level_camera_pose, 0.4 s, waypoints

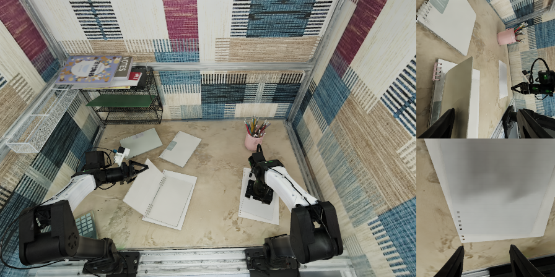R 202 825 333, 1 100 -2, 95 -1 -32, 55. L -282 747 428, 81 41 41, 49 -86 -11, 73. Camera 905, 0 78 63, 100 0 0
R550706333501600498595499468055 L429687357581541541549414489073

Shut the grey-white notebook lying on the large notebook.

L443683355581540544549413490079
